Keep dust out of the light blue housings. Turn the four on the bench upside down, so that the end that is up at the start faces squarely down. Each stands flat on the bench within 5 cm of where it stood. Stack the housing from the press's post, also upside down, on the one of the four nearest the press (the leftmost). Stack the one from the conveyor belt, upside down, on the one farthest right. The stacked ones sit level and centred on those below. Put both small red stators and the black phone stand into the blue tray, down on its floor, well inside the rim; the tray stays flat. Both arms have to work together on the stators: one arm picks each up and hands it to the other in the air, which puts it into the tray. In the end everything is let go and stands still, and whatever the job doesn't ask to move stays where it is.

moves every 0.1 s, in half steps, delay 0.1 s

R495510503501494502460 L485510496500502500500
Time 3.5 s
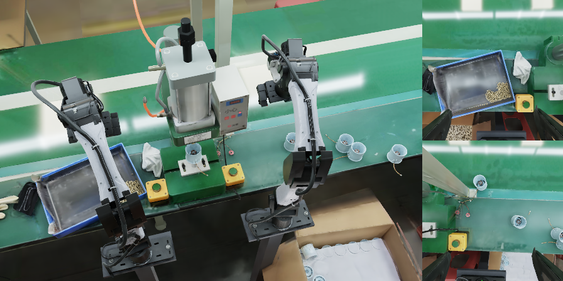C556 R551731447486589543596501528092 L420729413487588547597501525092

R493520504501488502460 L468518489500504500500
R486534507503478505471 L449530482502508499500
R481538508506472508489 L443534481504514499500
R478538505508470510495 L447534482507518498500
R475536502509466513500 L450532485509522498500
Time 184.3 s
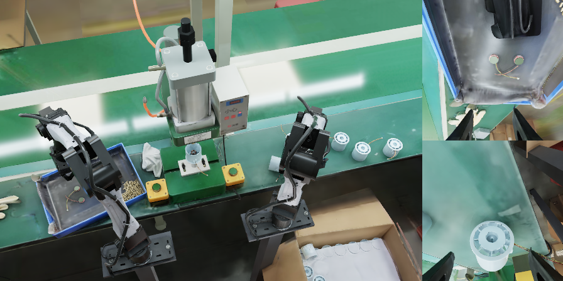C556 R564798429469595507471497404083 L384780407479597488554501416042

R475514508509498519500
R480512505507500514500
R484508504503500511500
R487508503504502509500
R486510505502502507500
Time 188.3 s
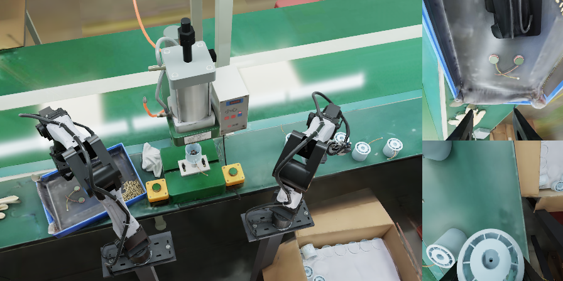C556 R591790431512597520503519402051 L384780407479597488554501416042

R588462503504486460490
R588464496501484459490
R594464496501484457490
R582468495500486463490
R580470488498486462490
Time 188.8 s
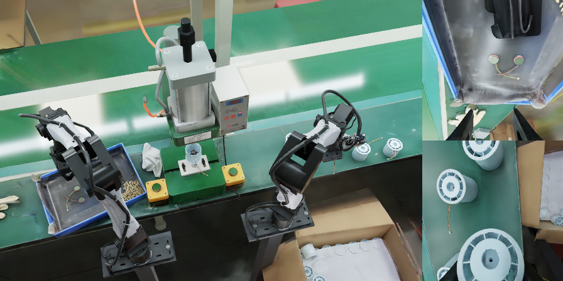C556 R606786433530591527515524404051 L384780407479597488554501416042

R586472488499484458490
R572476484497488464490
R571480482493486463490
R582478487494486459490
R568480485492488467490
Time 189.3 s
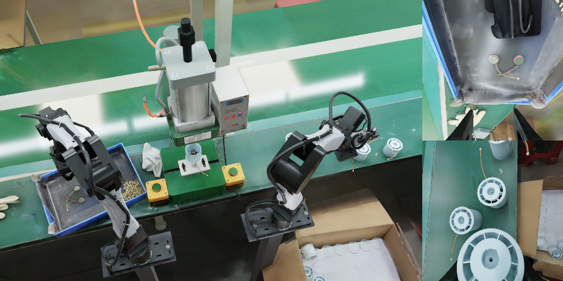C556 R620781435548580536528524407051 L384780407479597488554501416042

R569488483490488466490
R580494488493486463490
R564500486491490473490
R559510489488486474490
R569506497492484467490
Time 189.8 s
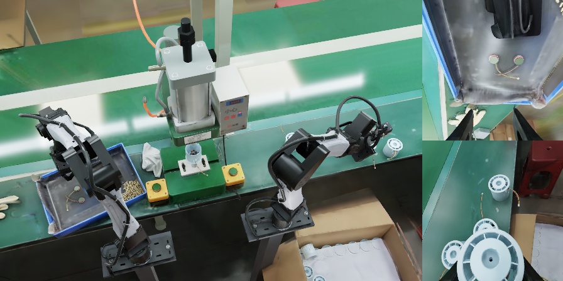C556 R635777435563566541540518410051 L384780407479597488554501416042

R578514502493482463490
R565528503490480466490
R545532502488482476490
R532536502488484482490
R530530506492488483490
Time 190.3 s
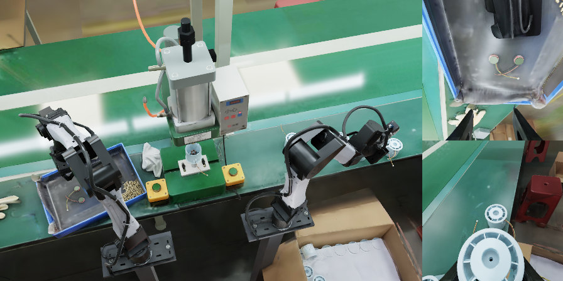C556 R648778438573548548551508415051 L384780407479597488554501416042

R528530505491490485490
R523530500492492490490
R519522497494494492490
R519516497495498497490
R519514499
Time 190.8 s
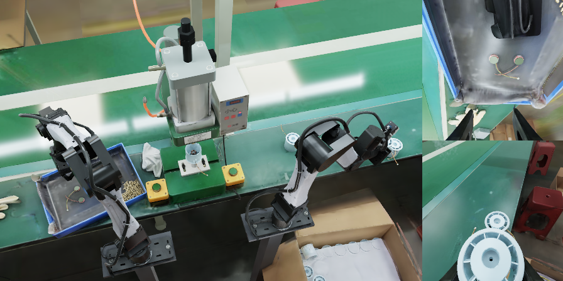C556 R652782440574542552557502418051 L384780407479597488554501416042

R525508500
R530500504
R533492507
R531484506500500494490
R528484503500500494490
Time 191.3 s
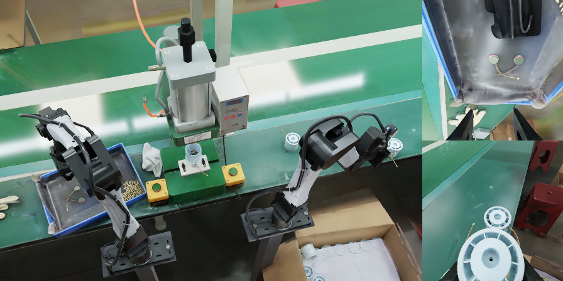C556 R653786441573545552557501418051 L384780407479597488554501416042

R525484500500500494490
R523486500500502494490
R523486500
R523486500
R521488497
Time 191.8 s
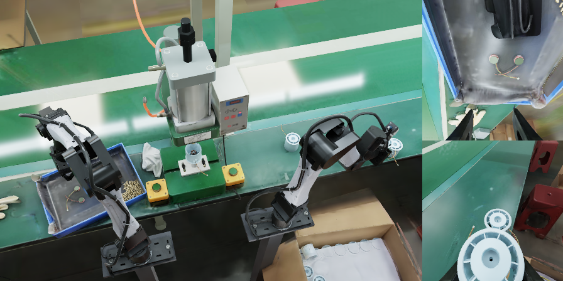C556 R654785441573544552558500418051 L384780407479597488554501416042

R513492497
R507496498
hold
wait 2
R516500508
R529500516
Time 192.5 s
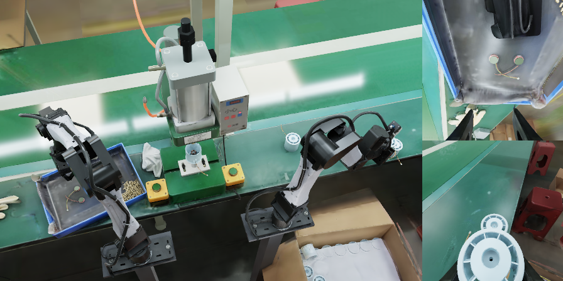C556 R656783441574543552557499418051 L384780407479597488554501416042

R543504526
R545508526
R539512523
R527512515
R522510512
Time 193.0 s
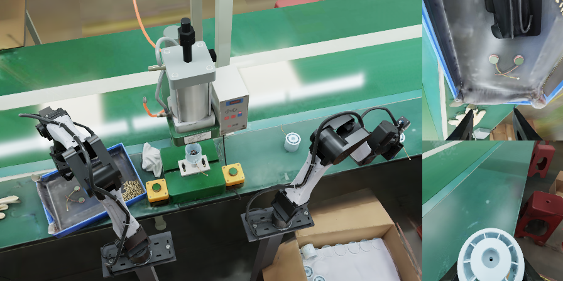C556 R665784447575541552557499418051 L384780407479597488554501416042

R518512511
R516514508
R513514507
R509512504
R507512506
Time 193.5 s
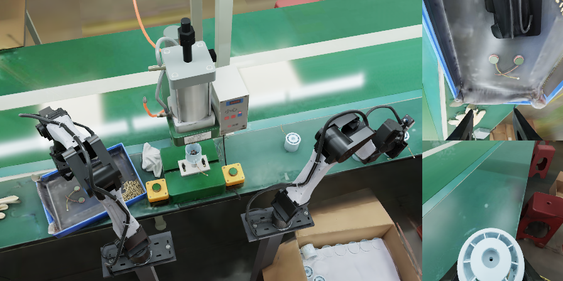C556 R670785449575541551557499418051 L384780407479597488554501416042

R507514506
R507518506
R503514503
R501510502
R500504500
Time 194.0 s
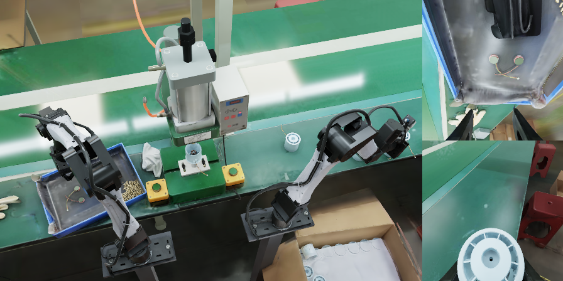C556 R671786450575542551557499418051 L384780407479597488554501416042

R500504500
R498506499
R498506499
R498506499
R498506499
R498504499
hold
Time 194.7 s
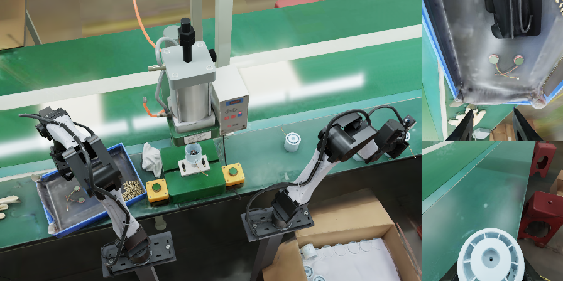C556 R671787450575542551557499418051 L384780407479597488554501416042

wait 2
R498504501
R496508501
R495512503
R493512502
R493510502
R494508500
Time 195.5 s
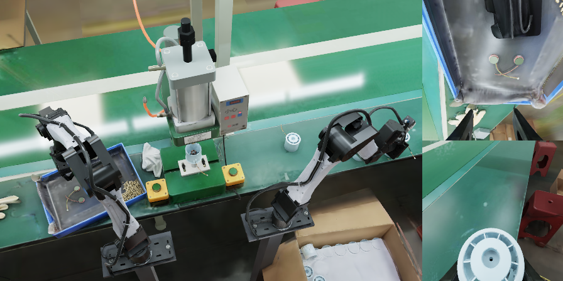C556 R672788450575543551557499418051 L384780407479597488554501416042

R494508500
R492508500
R492506500
R492506500
R492508500
R492510500
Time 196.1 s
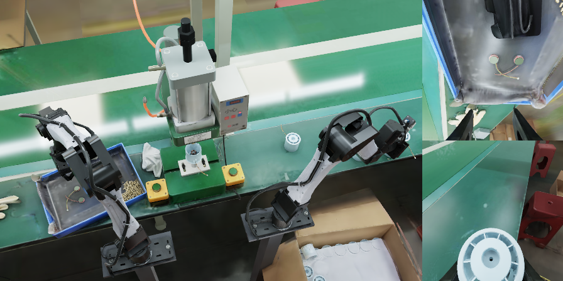C556 R672788450575542551557499418051 L384780407479597488554501416042

R492508500
R494506500
R498502501
hold
hold
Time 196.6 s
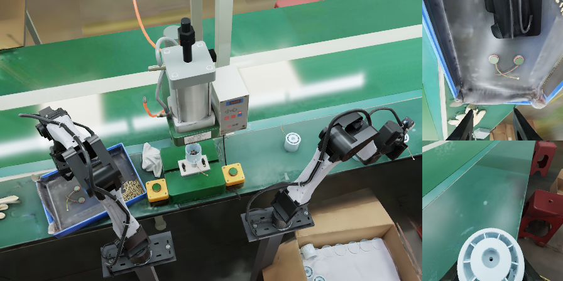C556 R671789450575543551557499418051 L384780407479597488554501416042

R500498500502500501540
R500500500502500501540
R500500500502500501532
hold
hold
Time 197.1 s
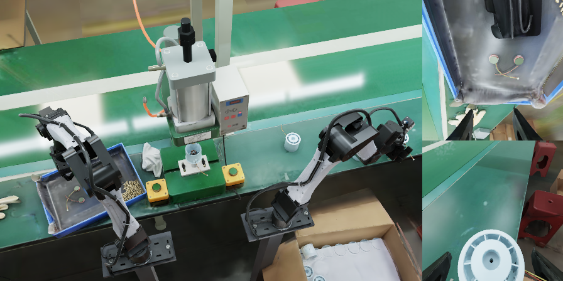C556 R671789450575542551557499418090 L384780407479597488554501416042

hold
hold
R491492496
R482484489
R466460479
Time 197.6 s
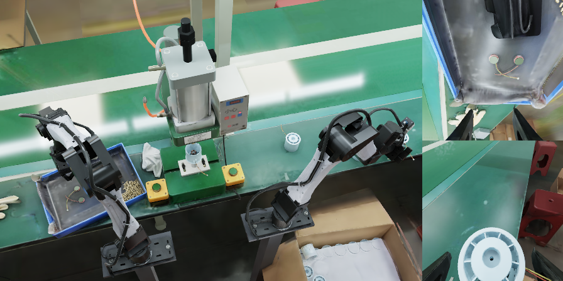C556 R670790449574543551557500418091 L384780407479597488554501416042

R456428472
R458404472504498491500
R462404473505498489500
R468430479504500493500
R476450481
